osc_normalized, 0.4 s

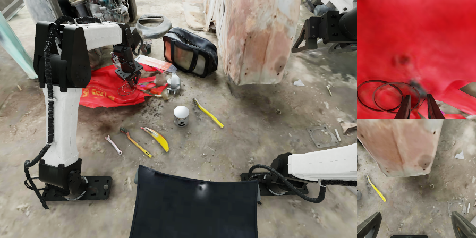R 272 -358 312, 47 0 -88, -2 -100 -1, 93. L 449 195 16, 3 3 -100, 71 -70 0, 23. Camera -94 4 560, 53 -2 -84, -2 -100 1

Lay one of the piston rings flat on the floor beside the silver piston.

[0.000, 0.000, 0.000, 0.000, 0.000, 0.000, -1.00, 0.009, 0.007, 0.042, 0.003, -0.012, -0.027, 1.00]
